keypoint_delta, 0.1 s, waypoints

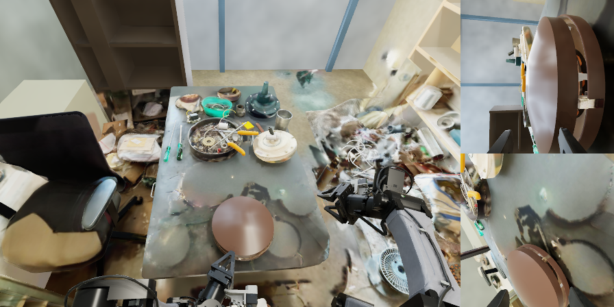R 312 638 354, -48 72 51, 48 70 -53, 51. L 16 732 206, 45 14 88, 1 99 -17, 40. Camera 825, 1 76 65, 100 -2 0

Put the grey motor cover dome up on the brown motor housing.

R500500500502503498498497503 L489504493483516502494507504
